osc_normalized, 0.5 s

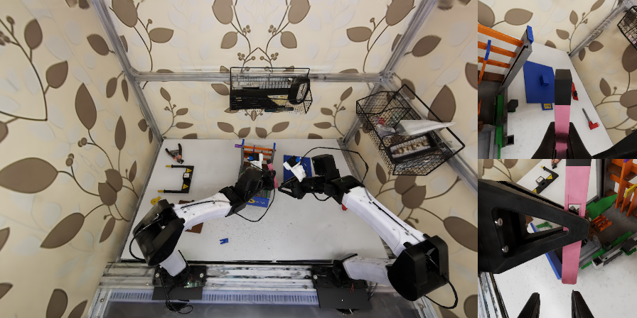R 282 -96 211, 29 74 -60, 72 -59 -37, 28. L 337 -57 226, 71 -64 -31, -36 -70 61, 10. Camera -127 70 889, 63 1 -78, 1 -100 -1

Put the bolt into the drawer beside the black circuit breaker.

[0.002, -0.001, 0.003, -0.003, -0.008, 0.001, 0.38, -0.002, -0.001, -0.014, 0.004, 0.008, -0.004, 1.00]
